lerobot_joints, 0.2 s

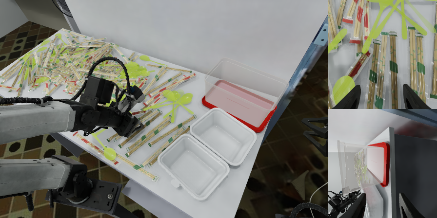R joints -30 80 21 -3 -60 22, 266 -294 72, 63 64 -44, -20 -41 -89, 49. L joints -11 67 20 -10 14 20, 244 221 36, 47 -33 -82, -58 -82 0, 60. Camera -82 -5 583, 57 20 -80, 20 -97 -10
{"right_j1.pos": -30.0, "right_j2.pos": 80.0, "right_j3.pos": 20.7, "right_j4.pos": -3.3, "right_j5.pos": -60.5, "right_j6.pos": 22.1, "right_grip.pos": 52, "left_j1.pos": -10.9, "left_j2.pos": 67.2, "left_j3.pos": 19.9, "left_j4.pos": -9.9, "left_j5.pos": 13.9, "left_j6.pos": 20.2, "left_grip.pos": 64}

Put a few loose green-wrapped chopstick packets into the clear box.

{"right_j1.pos": -30.0, "right_j2.pos": 80.0, "right_j3.pos": 20.7, "right_j4.pos": -3.3, "right_j5.pos": -60.5, "right_j6.pos": 22.1, "right_grip.pos": 53, "left_j1.pos": -11.8, "left_j2.pos": 70.5, "left_j3.pos": 17.4, "left_j4.pos": -4.0, "left_j5.pos": 13.4, "left_j6.pos": 19.4, "left_grip.pos": 64}
